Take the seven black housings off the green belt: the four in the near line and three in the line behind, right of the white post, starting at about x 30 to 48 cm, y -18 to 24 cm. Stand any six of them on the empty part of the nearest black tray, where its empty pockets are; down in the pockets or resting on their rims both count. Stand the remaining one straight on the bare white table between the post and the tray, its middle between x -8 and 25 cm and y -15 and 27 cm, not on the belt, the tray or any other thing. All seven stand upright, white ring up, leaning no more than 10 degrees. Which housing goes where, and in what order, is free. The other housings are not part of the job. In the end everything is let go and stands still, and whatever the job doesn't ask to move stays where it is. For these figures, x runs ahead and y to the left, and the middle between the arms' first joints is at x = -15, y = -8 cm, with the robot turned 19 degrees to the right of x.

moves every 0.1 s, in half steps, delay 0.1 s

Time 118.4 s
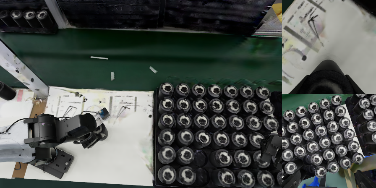C565 R595627270519588545592500462095 L459680298537589528557502418060

L504494501
hold
hold
hold
hold
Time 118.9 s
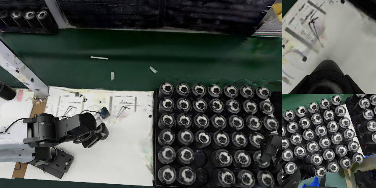C565 R595627270519588545592500462095 L460679298538588528558501418060

L501508497
L500516500
L500524500
L496534499
L491542497
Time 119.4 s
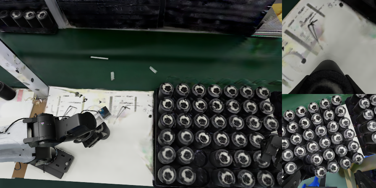C565 R595627270519588545592500462095 L461679298540587528558500418060

L488546496498500507490
L491542497500500506490
L491538497
L491532497500500506525
L491526497500500506525
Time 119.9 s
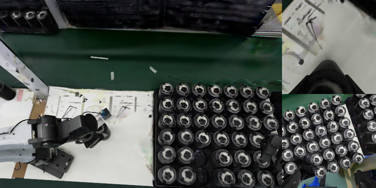C565 R595627270519588545592500462095 L461683298540587528557500418062

L491524497500500506522
L484526497499500509500
L482528496499500509500
L482526496499500509500
L481502494499500509500
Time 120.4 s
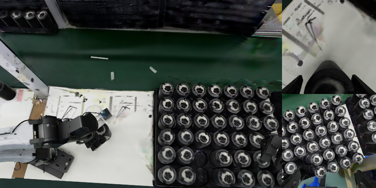C565 R595627270519588545592500462095 L461684298540587528557500418084

L485474494
L482442489
L484414489
L479402486
L468410485
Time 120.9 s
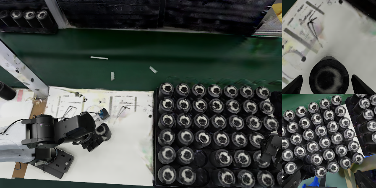C565 R595627270519588545592500462095 L460677297540587529556501417084

L463428485496496508500
L461440485497496509500
L469464489496496508500
L475480494498496507500
L480492496497496505500
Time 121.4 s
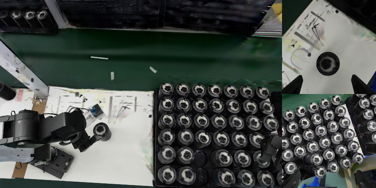C565 R595627270519588545592500462095 L457664295540587528556501417084

L487492498
L491490499
L493488498
L496488499
L497490499
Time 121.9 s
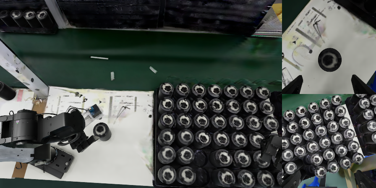C565 R595627270519588545592500462095 L455664295537588528557502418084

hold
hold
hold
hold
hold
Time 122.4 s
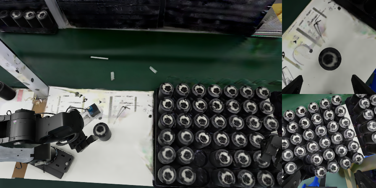C565 R595627270519588545592500462095 L455663295537588528558501418084

hold
hold
hold
hold
hold
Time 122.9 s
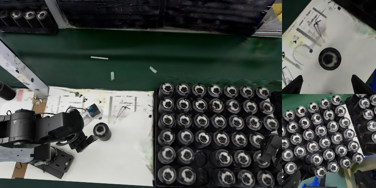C565 R595627270519588545592500462095 L455663295537588528558502418084

hold
hold
hold
hold
hold
